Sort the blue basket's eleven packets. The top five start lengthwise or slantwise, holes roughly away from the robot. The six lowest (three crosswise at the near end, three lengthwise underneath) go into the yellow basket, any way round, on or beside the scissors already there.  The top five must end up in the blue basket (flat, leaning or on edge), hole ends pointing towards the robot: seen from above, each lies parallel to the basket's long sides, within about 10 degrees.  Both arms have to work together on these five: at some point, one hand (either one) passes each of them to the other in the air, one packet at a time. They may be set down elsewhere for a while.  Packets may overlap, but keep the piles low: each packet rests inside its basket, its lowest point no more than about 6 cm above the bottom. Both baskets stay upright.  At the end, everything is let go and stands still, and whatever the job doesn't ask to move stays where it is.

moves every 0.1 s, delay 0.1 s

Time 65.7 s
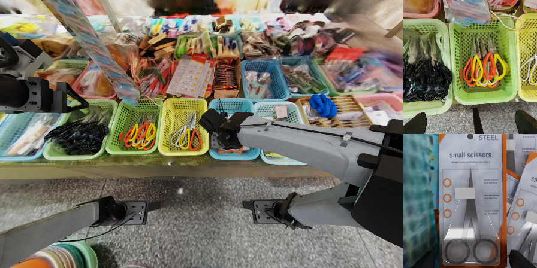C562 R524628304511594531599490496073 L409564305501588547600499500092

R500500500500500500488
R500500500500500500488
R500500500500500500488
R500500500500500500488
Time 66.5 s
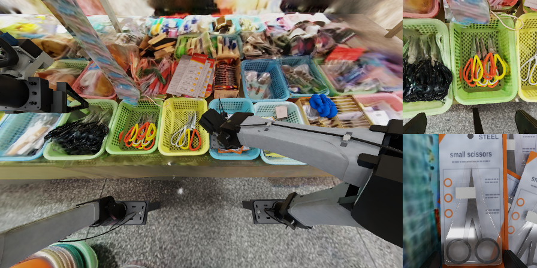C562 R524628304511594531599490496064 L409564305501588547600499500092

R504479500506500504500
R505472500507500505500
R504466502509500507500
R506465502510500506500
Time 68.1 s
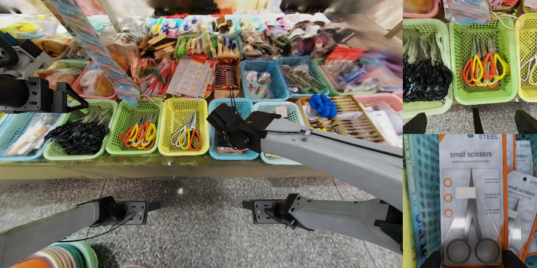C562 R526616304503591541600498496064 L409564305501588547600499500092

R508495500500499499500
R516489501501497499500
R527480501502494499500
R533475501502491498500
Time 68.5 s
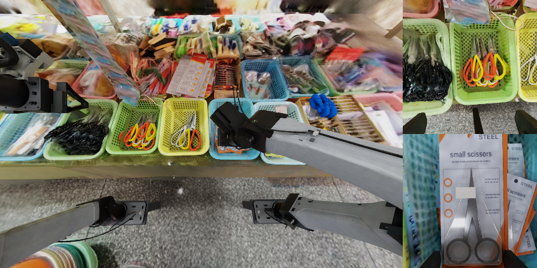C562 R531613305504590543600497497064 L409564305501588547600499500092

R536477500501490498500
R534483500500489498500
R531489498499488499500
R531495497498489499500
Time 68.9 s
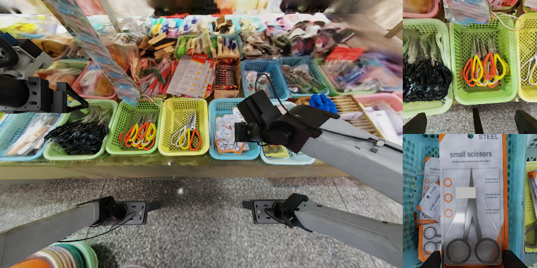C562 R546605306504588547600495501064 L409564305501588547600499500092

R532499497498489500500
R531502497498490500500
R530503498498489500500
R529502500499489501500
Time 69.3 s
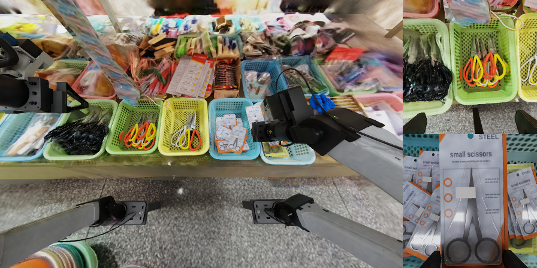C562 R561604306505588547600492504064 L409564305501588547600499500092

R528501502499489502500
R527505503500488502500
R527509504501487503500
R524511503500487503500
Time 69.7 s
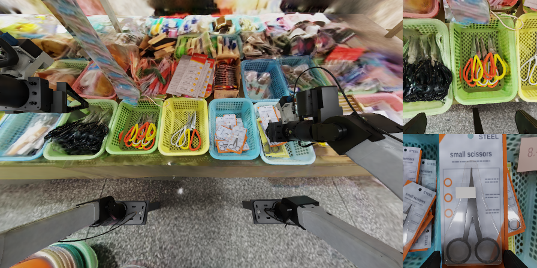C562 R576605306506588547599490506064 L409564305501588547600499500092

R519518503501486503500
R515525504502485503500
R513531502501486503500
R509532502500486503500
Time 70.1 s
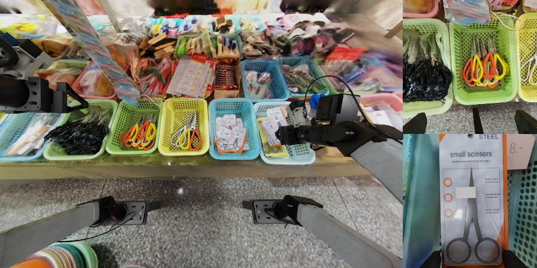C562 R587612306505587549599488512064 L409564305501588547600499500092

R504530503500487503500
R501527503500488504500
R498520503500490504500
R497517504500492505500
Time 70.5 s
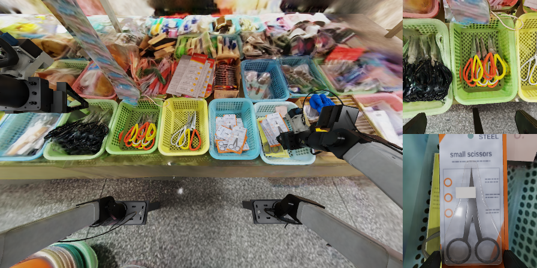C562 R592620306502587549597487519064 L409564305501588547600499500092

R496515504501493505500
R496514504501494505500
R495513503500494505500
R495510503500495505500
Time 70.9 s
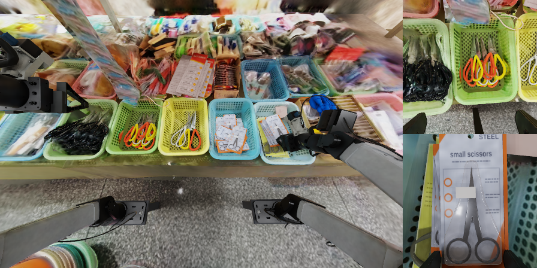C562 R593623307501587550597486522064 L409564305501588547600499500092

R493511503500495505500
R492512504501496505500
R491511503500496505500
R491510502500497506500
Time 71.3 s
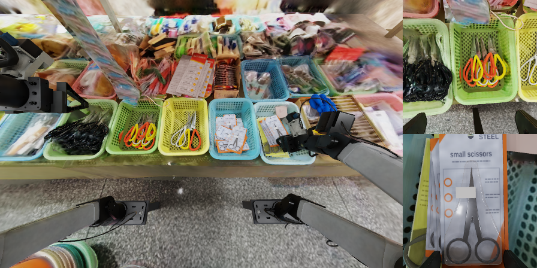C562 R594626307500587550596486524064 L409564305501588547600499500092

R492507503500497505500
R492506503500497505500
R492505503500498505500
R492504504500498505500
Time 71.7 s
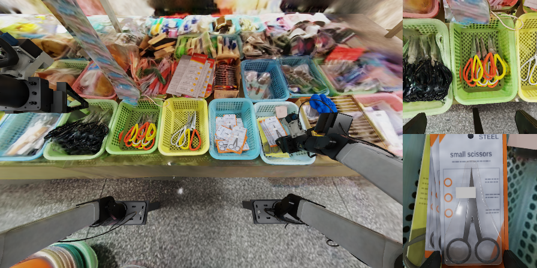C562 R594627306500587549596486524064 L409564305501588547600499500092

R492504503500498505500
R492504504501498505500
R493502503501498505500
R494502501500498504500
R496502500
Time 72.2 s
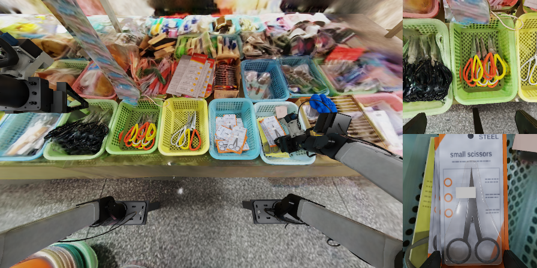C562 R592627307496587550596489526064 L409564305501588547600499500092

R498501500
hold
hold
hold
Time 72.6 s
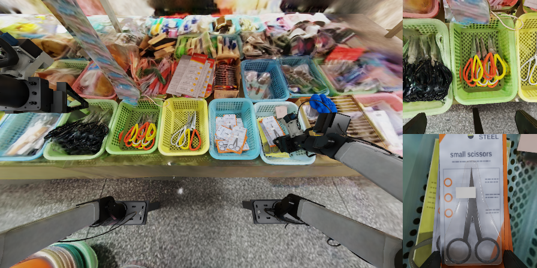C562 R592627307495586550596490526064 L409564305501588547600499500092

R500501500500500500514
R500500500500500500513
R501500500500501499507
hold
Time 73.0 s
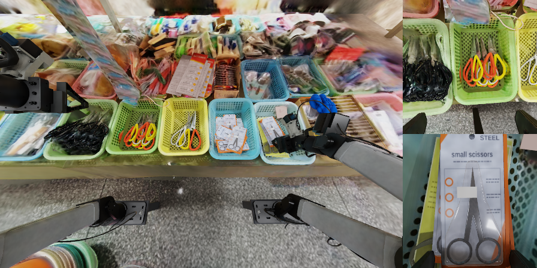C562 R592628307494587550596491527076 L409564305501588547600499500092

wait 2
R501494500502500498500
R501489500505501498500
R502480501508501497500
R501474501511500497500
R492469501506505498500
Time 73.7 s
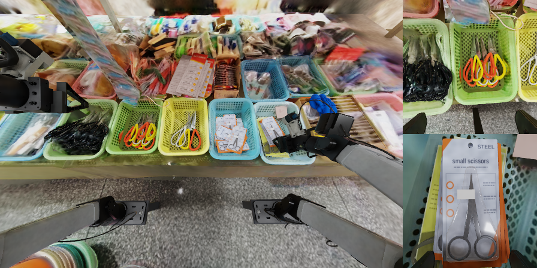C562 R592623308497583556596487526076 L409564305501588547600499500092

R482467499501510500500
R472460502497517500500
R470446510498524499500
R470451512500526498500
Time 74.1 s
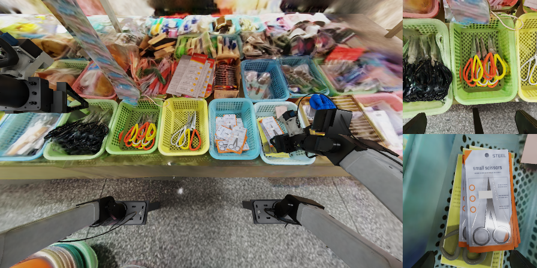C562 R580615305498587549597490521076 L409564305501588547600499500092

R473462511502527498500
R475475507501525499500
R473483507501523499500
R469486508502521500500
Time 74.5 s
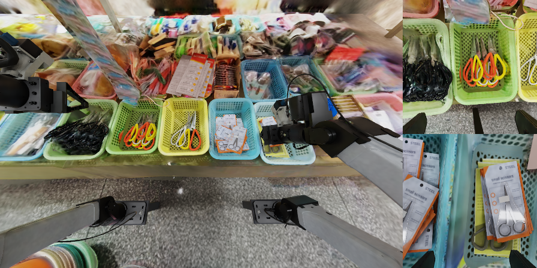C562 R567608305507589544599490505076 L409564305501588547600499500092

R467487509503520500500
R467494509503520500500
R466499509503521501500
R467504508502521501500
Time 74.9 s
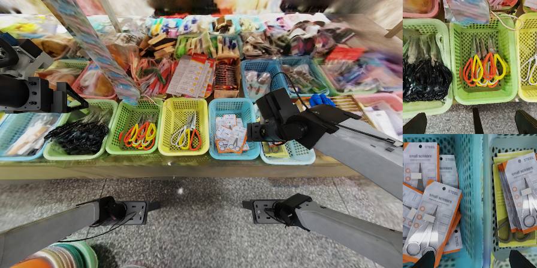C562 R554609306513591539599489492076 L409564305501588547600499500092

R474508508502520502500
R480509508503518502500
R485508507503515501500
R486505509504512501500
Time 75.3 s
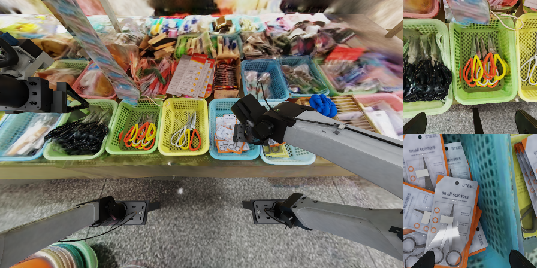C562 R547616305518593533597490476076 L409564305501588547600499500092

R489500510505509501500
R490498511505508501500
R491497511505506501500
R490498511505505500500
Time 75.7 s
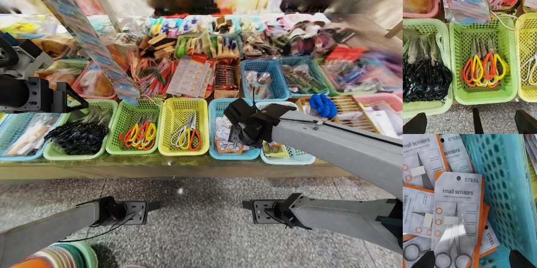C562 R545619305519593531594491469076 L409564305501588547600499500092

R491499510505504500500
R490499510504504500500
R491499510504504500500
R492497509504503500500
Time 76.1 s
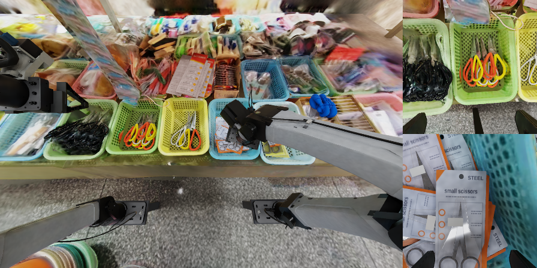C562 R543621305520593529593491465076 L409564305501588547600499500092

R493495509505502500500
R494493510505501500500
R495493510505500499500
R495493509504500499500
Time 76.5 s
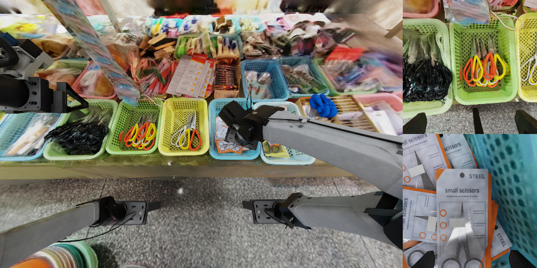C562 R543622305520593529593492463076 L409564305501588547600499500092

R495493509504500499500
R497494508504500499500
R499496505
R500498503
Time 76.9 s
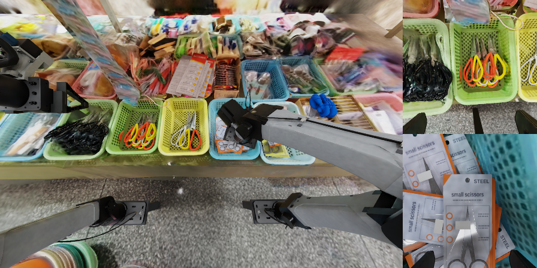C562 R542621307521592532593492463076 L409564305501588547600499500092

R499498502
R499499501
hold
hold
